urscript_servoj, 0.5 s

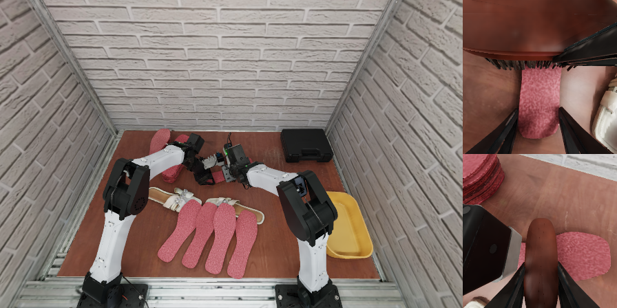R joints 30 116 76 -9 5 5, 457 -59 65, 59 25 -77, 38 -92 0, 43. L joints -24 137 107 -44 24 42, 444 31 18, 6 -47 -88, -94 -32 11, 56. Camera -52 -57 802, 63 -1 -78, 0 -100 1
servoj([0.5230, 2.0329, 1.3214, -0.1564, 0.0863, 0.0954]) # right
rq_move(138) # right
servoj([-0.4178, 2.3918, 1.8706, -0.7684, 0.4179, 0.7369]) # left
rq_move(100) # left

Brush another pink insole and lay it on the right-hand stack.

servoj([0.5294, 2.0816, 1.2889, -0.1117, 0.1002, 0.1038]) # right
rq_move(177) # right
servoj([-0.4174, 2.3933, 1.8704, -0.7741, 0.4135, 0.7365]) # left
rq_move(131) # left
